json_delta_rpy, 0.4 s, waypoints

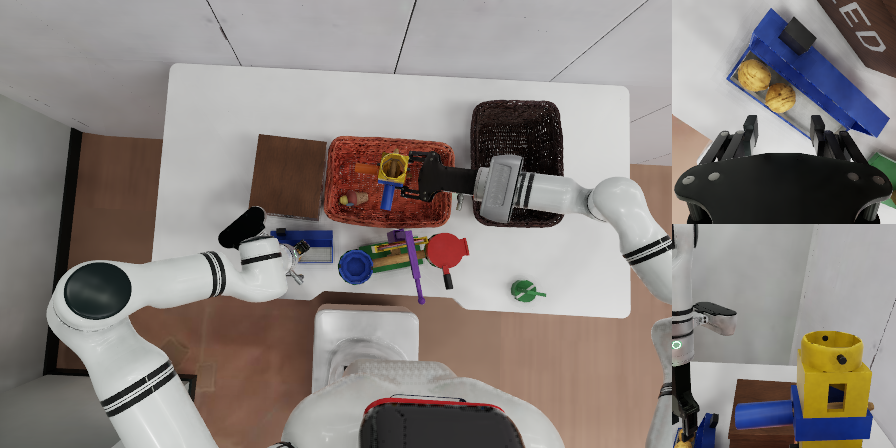R 431 4 259, 18 88 -43, 98 -13 14, 44. L 266 216 88, 2 -2 -100, 67 -74 3, 44. Camera 275 115 955, 8 1 -100, 5 -100 -1

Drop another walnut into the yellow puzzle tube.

{"right": {"rotation": {"roll": 0.0, "pitch": 0.0, "yaw": 0.1}, "grip": 0.00}, "left": {"position": {"x": -2.7, "y": 2.7, "z": -58.5}, "rotation": {"roll": 1.5, "pitch": 1.3, "yaw": 0.4}}}
